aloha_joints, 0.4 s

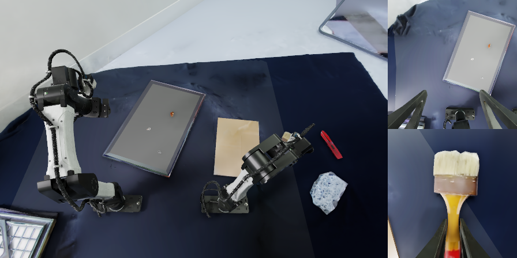R joints -57 101 46 -4 -14 -21, 243 -529 16, 48 -29 -83, -53 -85 -1, 22. L joints 14 78 98 -83 6 11, 279 278 309, 46 1 -89, 1 -100 0, 94. Camera -187 -98 956, 52 0 -86, 1 -100 0
[0.236, 1.359, 1.712, -1.455, 0.102, 0.200, 1.00, -0.996, 1.759, 0.805, -0.073, -0.245, -0.371, 0.24]

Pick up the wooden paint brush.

[0.236, 1.359, 1.712, -1.455, 0.102, 0.200, 1.00, -0.895, 1.534, 0.731, -0.202, -0.194, -0.303, 0.00]
